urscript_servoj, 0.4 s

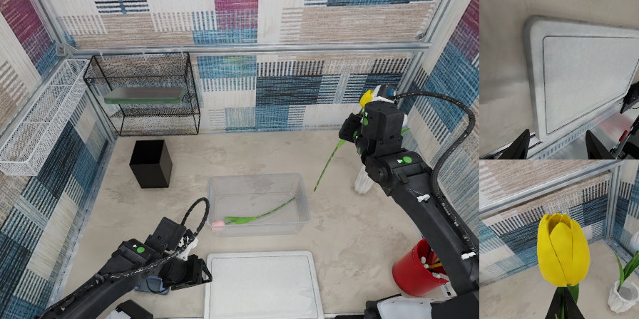R joints 13 75 78 -21 21 23, 421 -273 370, 94 -16 -31, -25 -93 -26, 2. L joints -30 53 30 -49 27 -34, 116 147 78, -2 -53 -85, 1 -85 53, 53. Camera -117 30 872, 63 0 -77, -2 -100 -2
servoj([0.2185, 1.3054, 1.3567, -0.3701, 0.3741, 0.4043]) # right
rq_move(249) # right
servoj([-0.5288, 0.9329, 0.5206, -0.8472, 0.4729, -0.6016]) # left
rq_move(106) # left

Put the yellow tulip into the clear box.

servoj([0.3012, 1.4069, 1.4729, -0.6453, 0.4203, 0.6710]) # right
rq_move(255) # right
